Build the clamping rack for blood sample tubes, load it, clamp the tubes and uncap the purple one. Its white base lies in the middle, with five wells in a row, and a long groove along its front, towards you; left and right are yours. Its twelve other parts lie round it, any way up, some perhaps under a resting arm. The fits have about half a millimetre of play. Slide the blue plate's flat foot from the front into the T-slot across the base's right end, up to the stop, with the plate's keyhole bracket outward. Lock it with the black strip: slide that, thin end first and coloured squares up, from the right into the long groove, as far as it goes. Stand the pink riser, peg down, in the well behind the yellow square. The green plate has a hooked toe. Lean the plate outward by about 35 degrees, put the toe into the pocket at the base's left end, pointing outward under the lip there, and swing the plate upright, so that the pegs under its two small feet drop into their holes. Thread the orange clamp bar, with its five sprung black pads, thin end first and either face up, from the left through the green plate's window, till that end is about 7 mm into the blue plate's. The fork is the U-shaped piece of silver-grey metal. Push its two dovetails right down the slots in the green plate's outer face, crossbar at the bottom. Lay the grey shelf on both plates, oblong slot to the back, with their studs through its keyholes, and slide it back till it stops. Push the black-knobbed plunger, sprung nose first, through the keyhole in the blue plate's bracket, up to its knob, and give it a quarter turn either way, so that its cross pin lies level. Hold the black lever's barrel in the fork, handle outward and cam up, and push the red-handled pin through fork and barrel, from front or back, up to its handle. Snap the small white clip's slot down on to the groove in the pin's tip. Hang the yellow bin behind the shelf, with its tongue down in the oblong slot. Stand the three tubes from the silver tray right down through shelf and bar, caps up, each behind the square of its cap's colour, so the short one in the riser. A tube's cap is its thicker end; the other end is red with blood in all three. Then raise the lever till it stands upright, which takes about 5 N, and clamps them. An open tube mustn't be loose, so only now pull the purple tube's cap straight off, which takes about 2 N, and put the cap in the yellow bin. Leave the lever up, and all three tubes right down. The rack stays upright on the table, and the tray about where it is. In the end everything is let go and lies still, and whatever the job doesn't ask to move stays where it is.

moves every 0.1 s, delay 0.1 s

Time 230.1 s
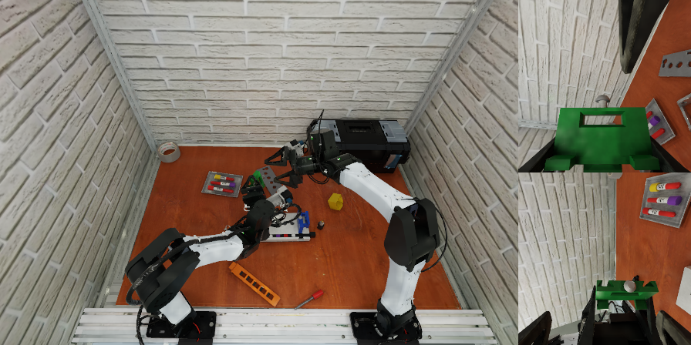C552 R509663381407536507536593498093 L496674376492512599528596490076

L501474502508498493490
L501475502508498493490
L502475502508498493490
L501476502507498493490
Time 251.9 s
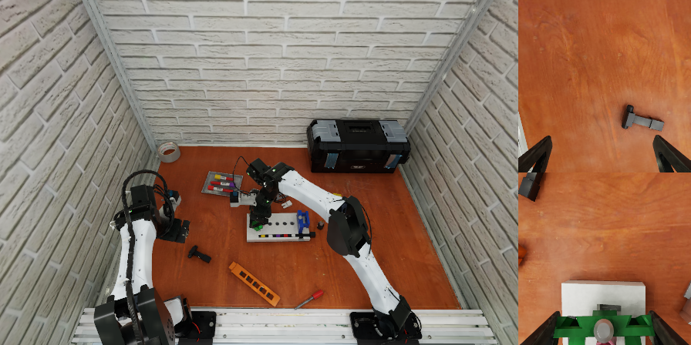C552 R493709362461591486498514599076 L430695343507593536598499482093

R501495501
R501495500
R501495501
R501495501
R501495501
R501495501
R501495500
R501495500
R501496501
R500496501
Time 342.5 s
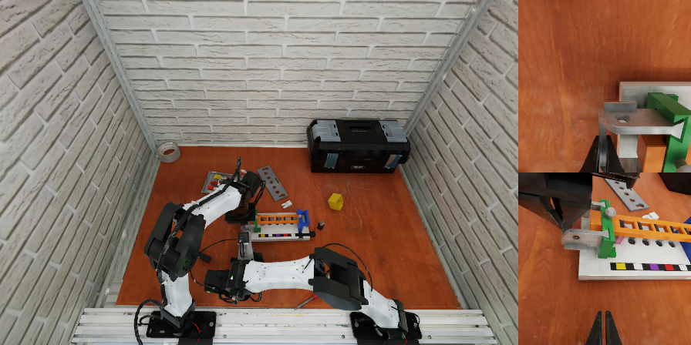C552 R496711334516557581597477496003 L484714361499599516600500504005

L496509494496500502495
L497509494497500502495
L497509494497500502495
L497509494497500502495
L496509494496500502495
L496509494496500502495
L497509494496500502495
L497509494497500502495
L497509494497500502495
L499504497498500501495
L500500500500500500495
L500500500500500500521
L500500500500500500521
L500500500500500500517
hold
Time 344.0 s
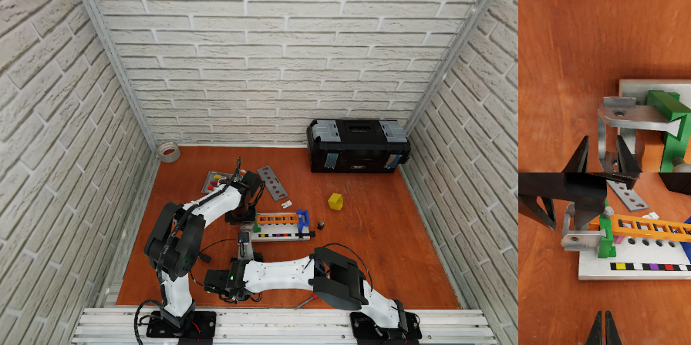C552 R496711334516557581597477496003 L484714360500599515600500503025

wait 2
L500497500
L500494500
L500488499
L500481499
L501472500
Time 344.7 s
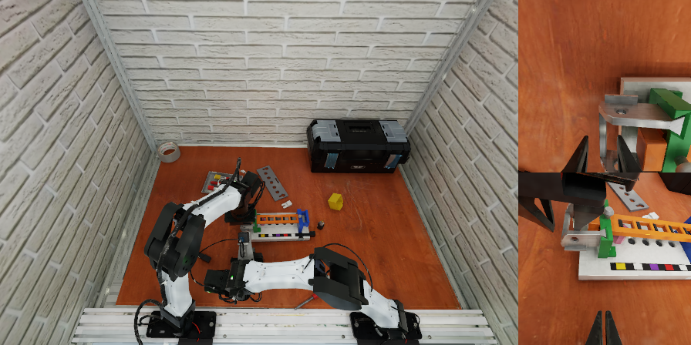C552 R496711334516557581597477496003 L483714360499599514600500503025

L501465500
L500461501503499499500
L499459500504500498500
L491463498505501498500
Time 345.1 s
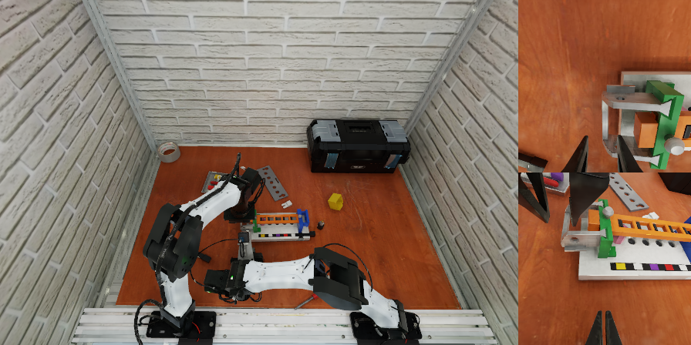C552 R496711334516557581597477496003 L483709359498599512600501503025

L482467496506502498500
L471473493507503498500
L461479490507504499500
L465485490506504499500
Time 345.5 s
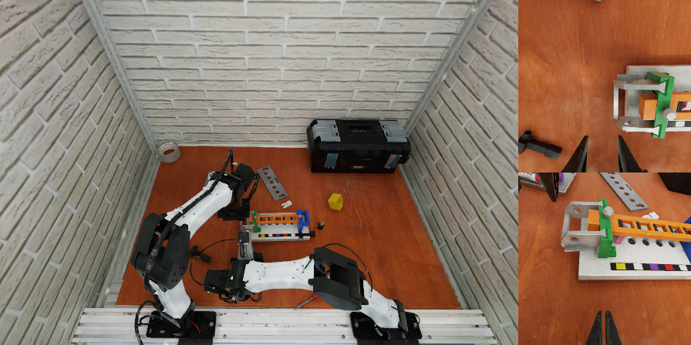C552 R496711334516557581597477496003 L477701357500599516600500502025

R501497503500499501500 L467487492507506499500
R502494505 L467488493509507498500
R503491507 L463489493510508498500
R503480512499498502500 L462487495511508498500
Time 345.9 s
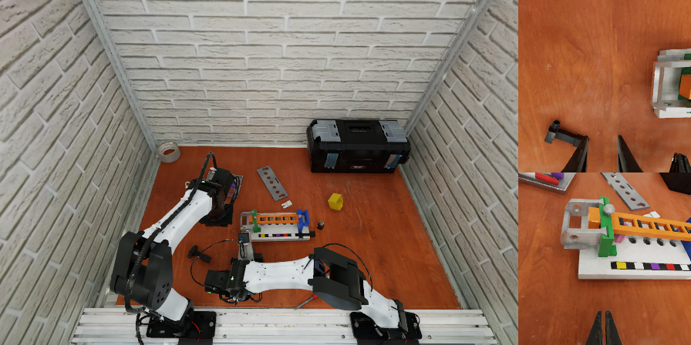C552 R496712334516557581597476497003 L464700351500598517600500499025

R504471517498497503500 L463486497512509498500
R505466521498497504500 L465487498511510498500
R505463526497496505540 L464488496511510499500
R506464528496494504540 L464488496511511499500
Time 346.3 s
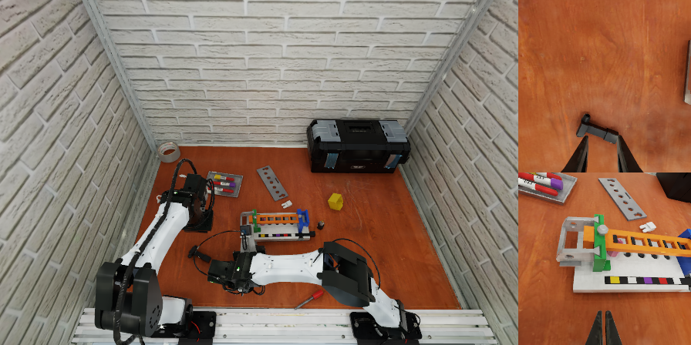C552 R498706339515557581597477499012 L450699347501597523600500496025

R506466528495493503540 L465488496511511499500
R506468532495492503540 L470488498511511499500
R505470534495491504535 L474488499511511499500
R505474534494490504516 L478489500510511499500
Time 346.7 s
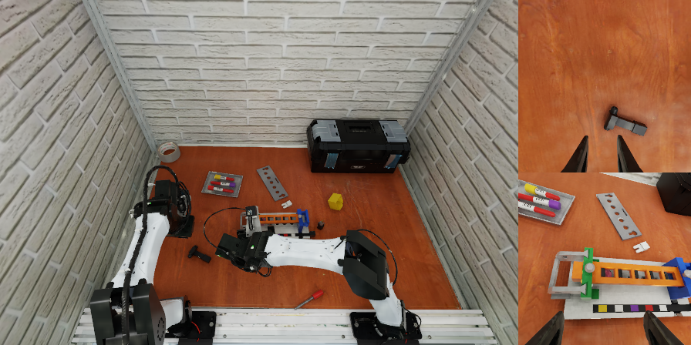C552 R501697349511560579598479503077 L437697343504596528600499491025

R504477537494489505500 L484490502509509500500
R503480538494488506500 L490490503508509500500
R502482538495488506500 L493491503508507500500
R502485539495487506500 L496491504507505500500
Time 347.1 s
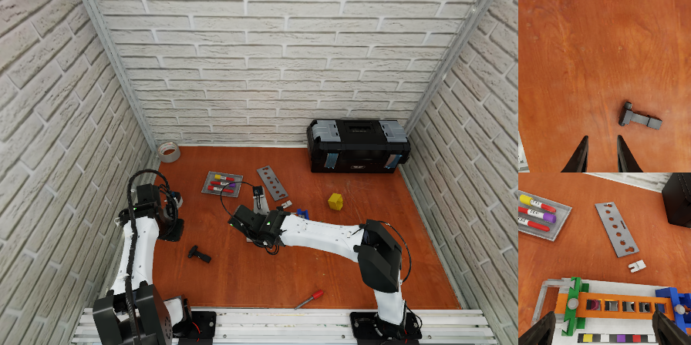C552 R506692362506565575598480509086 L431697342506595531599499485025

R500488540495487507500 L499492505507504500500
R499487540496487508500 L502492506506503499500
R498489541496486509500 L501492506506502499500
R495490543497486510500 L501491506506501500500
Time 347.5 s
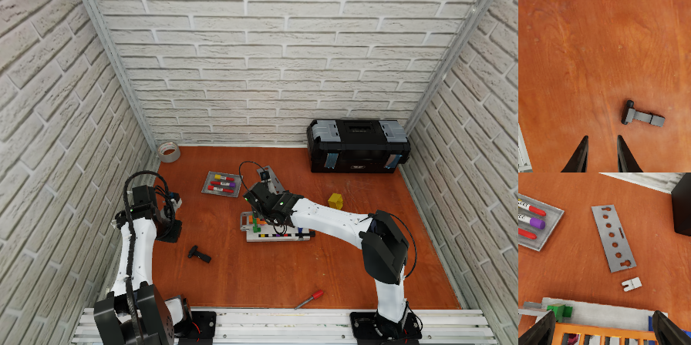C552 R511693374501571570597482517086 L430697341507595532598498482025

R493492543498486510500 L500492506506501500500
R491500543498486509500 L501492506506501500500
R491511541497486508500 L501492506506500500500
R491516539497487507500 L501491506506500500500
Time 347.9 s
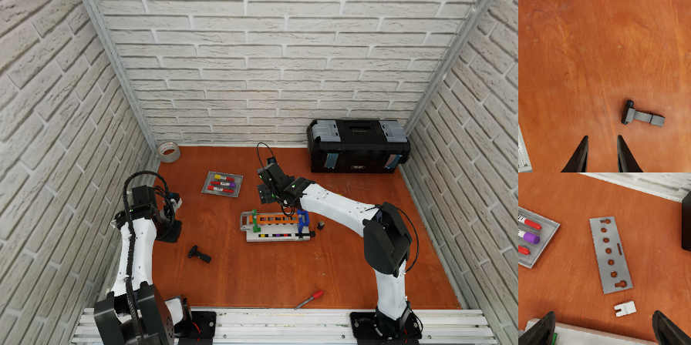C552 R515693387492574567596488525086 L430697341507595532598498482025

R492519537498487507500 L500491507506500500500
R491518536499488508500 L500491507506500500500
R490515534500489508500 L500491507506500500500
R488508527502490508500 L500491507506500500500
